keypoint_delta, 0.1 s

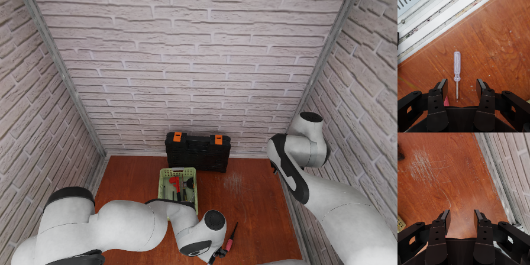R 370 782 506, 1 100 -1, 90 -1 -43, 36. L 69 1029 267, 2 100 -1, -83 2 56, 43. Camera 1157, 1 73 69, 100 -1 0

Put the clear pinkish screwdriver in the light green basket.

R500500500 L512556488500500501492502505
